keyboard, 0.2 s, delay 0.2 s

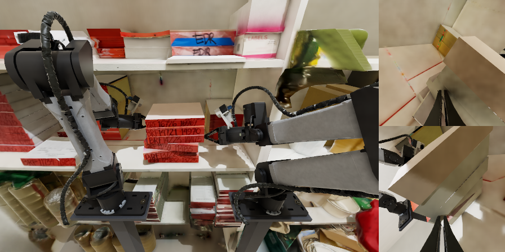R 71 304 452, -85 33 41, 52 48 70, 7. L -174 303 565, 81 32 50, 59 -47 -66, 6. Camera 430, 0 49 87, 100 0 0

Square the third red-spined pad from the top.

R> a4 q1 L> w4 i1 j1
